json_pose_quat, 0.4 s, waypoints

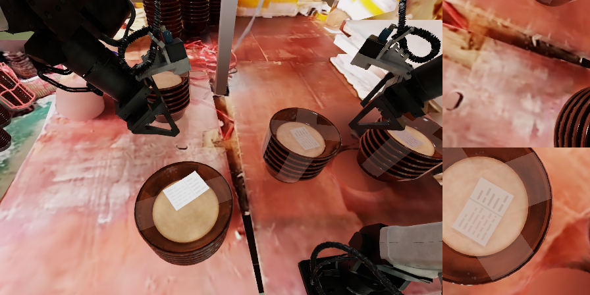R 250 -355 215, 32 35 -88, 67 -74 -5, 93. L 285 34 194, 2 -60 -80, -95 -27 18, 93. Camera -15 -14 465, 62 -14 -78, -13 -99 7
{"right": {"position": [0.250, -0.355, 0.215], "rotation": [0.111, -0.906, -0.346, -0.216], "gripper": 0.093}, "left": {"position": [0.285, 0.034, 0.194], "rotation": [0.252, 0.774, -0.548, 0.194], "gripper": 0.093}}

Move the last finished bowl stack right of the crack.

{"right": {"position": [0.260, -0.361, 0.212], "rotation": [0.087, -0.908, -0.346, -0.221], "gripper": 0.094}, "left": {"position": [0.290, 0.045, 0.209], "rotation": [0.236, 0.779, -0.533, 0.229], "gripper": 0.094}}
